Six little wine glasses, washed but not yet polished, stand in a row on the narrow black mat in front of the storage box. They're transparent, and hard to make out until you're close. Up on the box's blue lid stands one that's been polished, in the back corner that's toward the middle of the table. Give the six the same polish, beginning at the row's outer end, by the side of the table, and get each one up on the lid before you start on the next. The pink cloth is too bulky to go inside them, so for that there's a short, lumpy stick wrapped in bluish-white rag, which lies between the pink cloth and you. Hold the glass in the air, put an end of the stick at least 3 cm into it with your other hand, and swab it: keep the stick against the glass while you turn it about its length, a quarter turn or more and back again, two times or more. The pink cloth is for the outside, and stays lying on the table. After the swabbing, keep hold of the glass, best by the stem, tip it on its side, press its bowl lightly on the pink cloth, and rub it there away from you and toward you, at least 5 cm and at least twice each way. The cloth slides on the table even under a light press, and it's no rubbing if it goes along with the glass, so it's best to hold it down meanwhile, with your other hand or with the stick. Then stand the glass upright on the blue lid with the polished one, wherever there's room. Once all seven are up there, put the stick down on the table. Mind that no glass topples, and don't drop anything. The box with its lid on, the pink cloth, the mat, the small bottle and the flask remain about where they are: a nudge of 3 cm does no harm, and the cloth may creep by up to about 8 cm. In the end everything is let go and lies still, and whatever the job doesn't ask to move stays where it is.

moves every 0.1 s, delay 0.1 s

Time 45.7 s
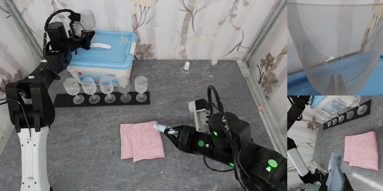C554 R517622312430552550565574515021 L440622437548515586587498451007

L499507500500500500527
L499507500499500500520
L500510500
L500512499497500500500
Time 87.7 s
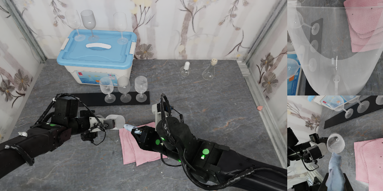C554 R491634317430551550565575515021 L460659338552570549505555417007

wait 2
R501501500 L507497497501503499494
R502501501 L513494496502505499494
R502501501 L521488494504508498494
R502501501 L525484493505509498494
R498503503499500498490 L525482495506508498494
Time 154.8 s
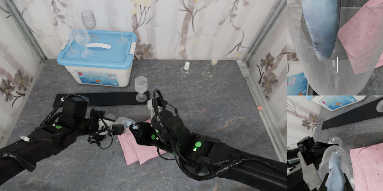C554 R487636320430552549567572519021 L473653334562565545494560420007

R504504499496503502490 L500496504
R505504501497503500490 L500496504
R505504501 L500496504
R505504501 L500496504
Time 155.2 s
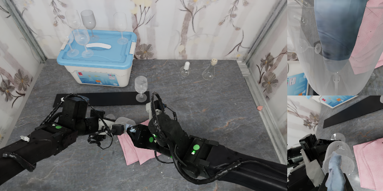C554 R487636319430552549566573515021 L473653334562565545494560420007

R505504501 L500497504
R504504500 L500497503
R504504499 L499498503
R504504499 L499498502
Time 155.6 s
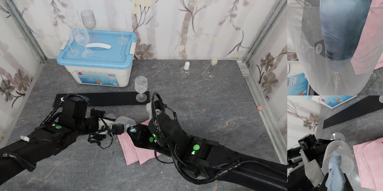C554 R487636319431553549566574515021 L473652334562564545495561421007

R503503499
R503502499
R502501500
hold
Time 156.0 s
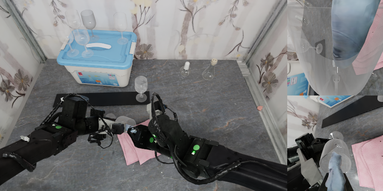C554 R488637319431554549567573514021 L473652334562564546495561421007

hold
hold
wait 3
R506496495502500502490
R512492491503499504490
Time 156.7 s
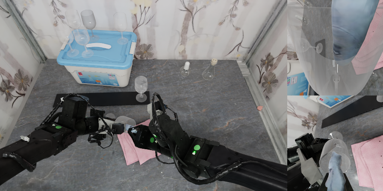C554 R489637319431554549567573514021 L473652335561564546495561421007

R527482480506499508490
R536472472508498512490
R539475475504498509490 L501501497502499502494
R535479483499498505490 L501503494503497504494
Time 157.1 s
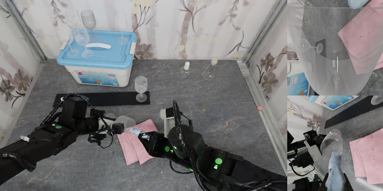C554 R501631311427544553560578519021 L473652335561564547495562421007

R523497500489497494490 L502506489506494507494
R516519508479495484490 L501512485507491509494
R508527515473493478490 L498519483508489512494
R504526515471491477490 L495519486509487512494
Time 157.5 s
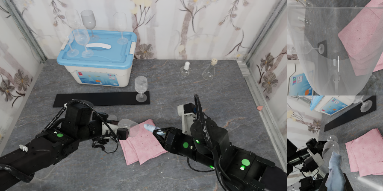C554 R509629316432552551564576508021 L475651331557564552493567426007

R504526512470490478490 L493518490510485512494
R505527510469491478490 L492516492511484512494
R507528509468491477490 L491515493512484512494
R509527508468492477490 L490514493512483512494
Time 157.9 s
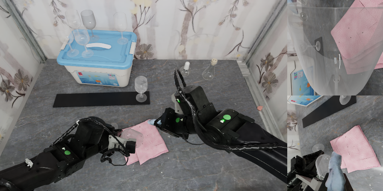C554 R511637327447580528581557488021 L477656324543564563489573433007

R511533507468492478490 L489515492512483512494
R513540505468493478490 L489516492512483512494
R511541496474493483490 L488519492512483512494
R508537489481494489490 L486519493512483512494
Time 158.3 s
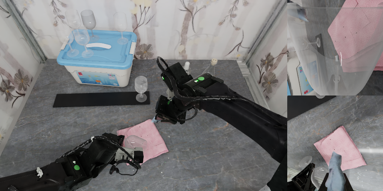C554 R513648335465594504591535478021 L479660320530561573486579440007

R505536486485495492490 L486516495511484510494
R500539492486496494490 L485512497510486508494
R497546496485497493490 L485518499506489509494
R495546500485498494490 L485525501502491511494
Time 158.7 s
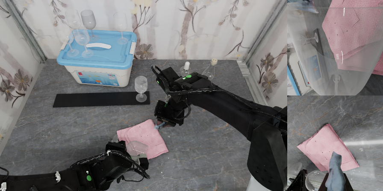C554 R514659333473596492594524477021 L479664317518557580485582445007

R495527501490498497490 L487531502499494513494
R496516499493498499490 L490530502498496513494
R499516494494498498490 L492518508500495509494
R500516492493498497490 L488518510498494509494
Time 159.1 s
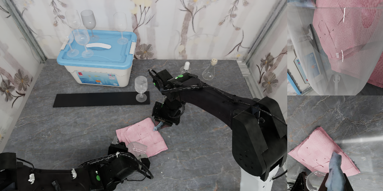C554 R513662336473596490594524475021 L479669319510557582483582445007

R500516491493498497490 L484519520497491509494
R501516491493498497490 L479520530496487509494
R501515490493498497490 L478520537496485508494
R501515490493498497490 L479520538496485508494
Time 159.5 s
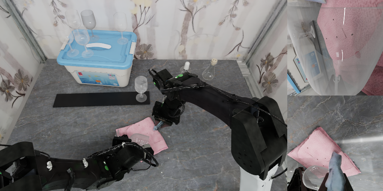C554 R513662336473596489594524475021 L479669330501556583490582444007

R501515491494498497490 L481519528496489508494
R501515491494498498490 L482519519496492508494
R501515491494498498490 L483519499495497508494
R501515491494498497490 L485519486495501509494
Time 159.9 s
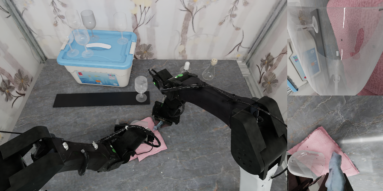C554 R513662336473596489594524476021 L478669340494556583496583444007

R501515490494498497490 L486519468494506510494
R501515490494499497490 L486519454494510510494
R501515491494499497490 L486518443494513511494
R502515490494498497490 L487518442494515511494
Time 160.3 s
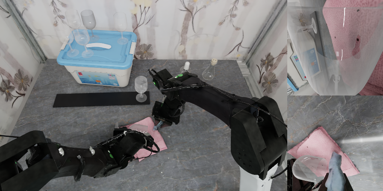C554 R513662336473596489594524476021 L479669331501556583491583445007

R502515490494498497490 L486518454495512511494
R502515490494499497490 L484519464495509511494
R502515490494499497490 L482519483495503511494
R501515491494499497490 L480519497495498511494
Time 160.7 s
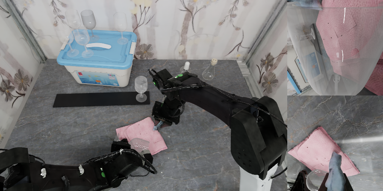C554 R513662336473596489594524476021 L480669321510556583485583446007

R501515491494499497490 L479519515495492511495
R501515491494499497490 L479519528495488510494
R501515491494499497490 L479520537496486509494
R501515491494499497490 L479520537496486508494
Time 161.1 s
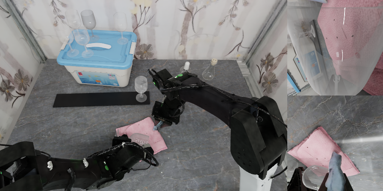C554 R513662336473596489594524476021 L479669330501556583491583444007

R501515491494499497490 L482519528496490508494
R501515491494499497490 L483519519495492508495
R502515491495499497490 L485519499495498508494
R502515491495499497490 L486519485494501509494
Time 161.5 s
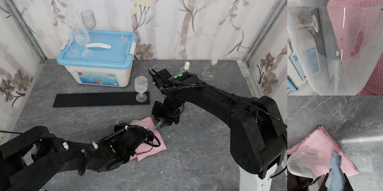C554 R513662336473596488594524476021 L478669340494555583497583445007

R502515491495499497490 L487519467494506510495
R502515490494499497490 L486519454494510511494
R502515490494499497490 L487518443493514511494
R502515490494499497490 L487518443494515511494
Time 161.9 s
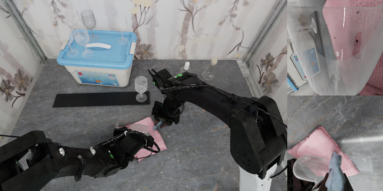C554 R513662336473596488594524476021 L479669331500556583492583445007

R502515491495499497490 L485518454494512511494
R502515491495499497490 L485519463495510511494
R502515491495499497490 L483509477497506507494
R502515490494499497490 L482498484499503503494
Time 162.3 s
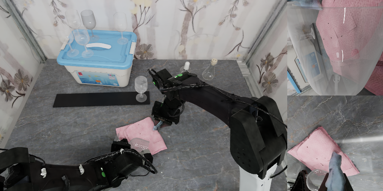C554 R513662336473596488594524476021 L480669320510556582485583446007

R502515490494499497490 L483485490502501498494
R502515490494499497490 L489475494505501494494
R502515491495499497490 L490485495503501497494
R502515491495499497490 L490499495
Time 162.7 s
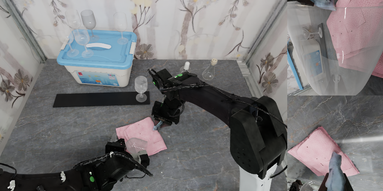C554 R513662336473596488594524476021 L478660319515551585493586449007

R502515491495499497490 L489511495499500506494
R502515490494499497490 L489515494498500507494
R503515490494499497490 L489514495498500507494
R503515490494499497490 L490514495498500507494
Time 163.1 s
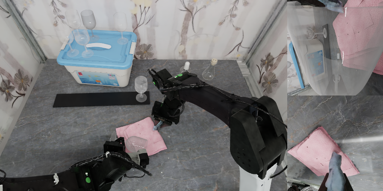C554 R513662336473596488594524476021 L478659319517550585494587450007

R502515491494499497490 L491512496498500506494
R502515491495499497490 L494508498499500505494
R502515491495499497490 L496504499
R502515491495499497490 L498501500
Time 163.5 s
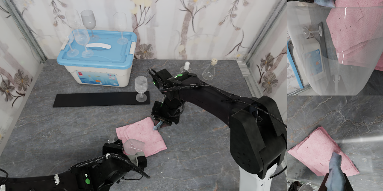C554 R513662336473596488594524476021 L476662318515552584490585449007

R502515490494499497490
R502515490494499497490
R503515490494499497490
R503510490496499498490 L497495503501499498494
R503504490497499499490 L496491504501498496494
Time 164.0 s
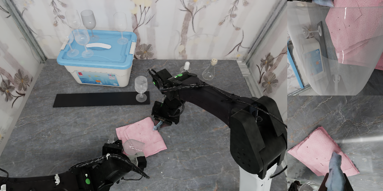C554 R513662336473596488594524476021 L476662318514552584489585449007

R504489488501499501490 L490477510501496489494
R505475486504499503490 L487464516502495483494
R506458484508499506490 L481449526502492472494
R504443486513499509490 L481444530501491466494
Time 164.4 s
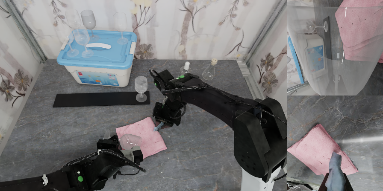C554 R514660333472595490594525476021 L471652323514547587504587452007

R502436483520499514490 L481440537501489457494
R501439478524499518490 L486434543502489449494
R499449473527499520490 L489428548504488443494
R495454474529500523490 L491423550506489439494
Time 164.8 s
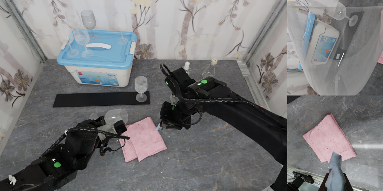C554 R518644325460591508590541484021 L459637337512541591548578459007

R492454477532501526490 L494422558508489438494
R491451479534501528490 L495423566510490439494
R490449483534502528490 L499435578510492445494
R490448486533502527490 L500443585511493450494
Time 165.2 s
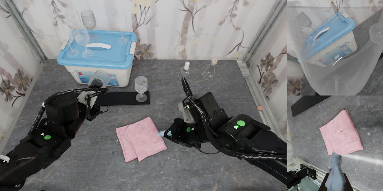C554 R518635313442575531579561500021 L453621357511531595587543476007

R491455493527503523490 L504455592511496459494
R492462498520503518490 L505462594511498467494
R493470504514503513490 L506469590511499473494
R494476506509502509490 L506473585511500478495
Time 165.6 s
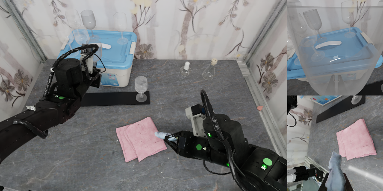C554 R517628309432558545569571513021 L452619388510526596598515486007

R496481505507502508490 L506483567511501483494
R496482504505501507490 L506493552510502487494
R496483503505501506490 L505496532509502490494
R497483502505501506490 L505492521509503493494
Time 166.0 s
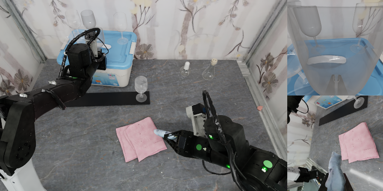C554 R517627310431556547568572514021 L453622406510522597599504489007

R497485502504500505490 L503493512507503495494
R498488501503500504490 L503497508506503496494
R498494500 L502497506504503496494
R499497500 L502497505503503497494
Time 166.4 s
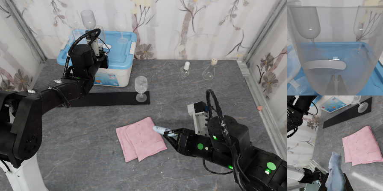C554 R516624311429551549565574516021 L454623408510517598599502489007

L501497504503503497494
L501497504502503498495
L501497504502503498495
L501497503502503498495
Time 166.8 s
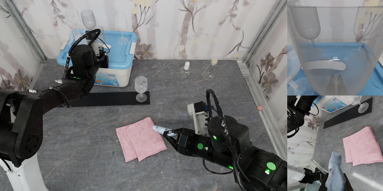C554 R516624311429551549565575516021 L454623408511517598599501489007

L501497503502503498495
L501497502
L501497502
L501497501
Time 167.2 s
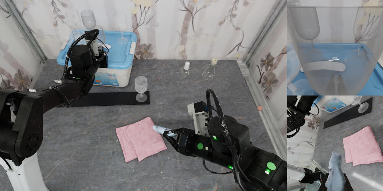C554 R516624311429551549565575516021 L454623409513516598599500487007

L501497501
L501497501
L501497501
L501497500
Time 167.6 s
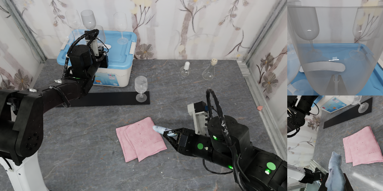C554 R516623311429551549565575516021 L454623409514516598599499486007

L500497500
L500497500
L500497500
L500497500
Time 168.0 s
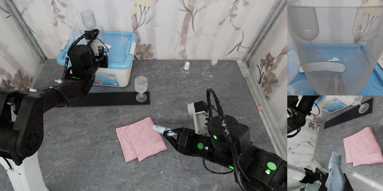C554 R516623311429551549565575516021 L454622409514515598599499486007

L500498500
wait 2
L500502499
L500506499
L500506499500499500528
L500505499500499500528
L500505499500499500520
L499506499
L499506500
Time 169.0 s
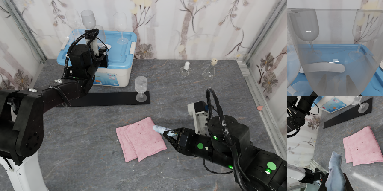C554 R516623311429551549565575516021 L454622409514515598599499486033

L499506499
L499504499
L499502499
L498501494
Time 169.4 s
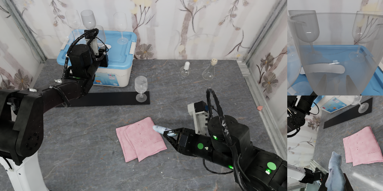C554 R516623311429551549565575516021 L454622410514514598599499486033

L497499489
L495495475
L494486463
L492469448
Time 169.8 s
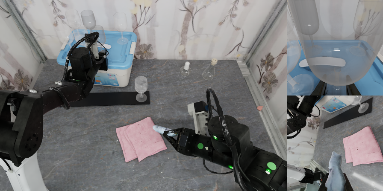C554 R516623311429551549565575516021 L453625404513518597599500487033

L491461439504500499500
L500462426503502500500
L509468419501504500500
L535486421497509501500
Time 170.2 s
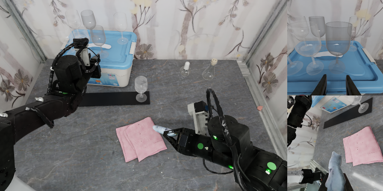C554 R516623311429551549565575516021 L452613383515513598599499485033

L555504426494514502500
L563538442491516504500
L559565455489516505500
L540578474490513505500
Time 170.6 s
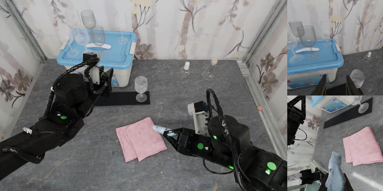C554 R516623311429551549565574516021 L474617361534518592594500465033

L528575488494511503500
L520566500498509500500
L521556504501510498500
L523548511504510496500
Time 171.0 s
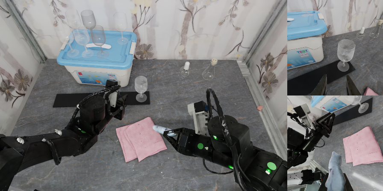C554 R516623311429551549565574516021 L480646359540531586591501458033

L526544515506510496500
L526535520508508495500
L526522524509507495500
L521503523511505495500
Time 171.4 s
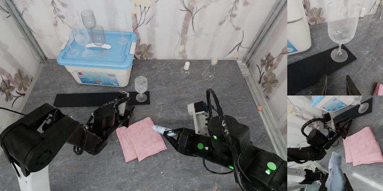C554 R516623311429551549565574516021 L486667364546532583588499452033

L516495517510504496500
L510492509507503497500
L506494503505503499500
L504496500503502500500
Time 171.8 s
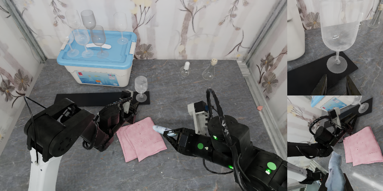C554 R516623311429551549565574516021 L490666368548524584587498451033

L503498499
L503500499
hold
L502501499
